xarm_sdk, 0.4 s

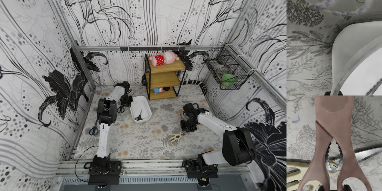R 221 -243 71, 3 7 -100, -6 -100 -7, 21. L 452 176 56, 1 -21 -98, 25 -95 20, 3. Camera -128 62 893, 64 -1 -77, -1 -100 -1
right.set_servo_cartesian([220.7, -242.8, 70.5, -175.7, -1.3, -3.6])
right.set_gripper_position(202)
left.set_servo_cartesian([451.6, 176.4, 55.7, 168.3, 2.7, 14.3])
left.set_gripper_position(29)

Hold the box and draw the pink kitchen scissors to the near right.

right.set_servo_cartesian([206.1, -298.4, 71.6, -177.1, -6.3, -3.9])
right.set_gripper_position(0)
left.set_gripper_position(0)
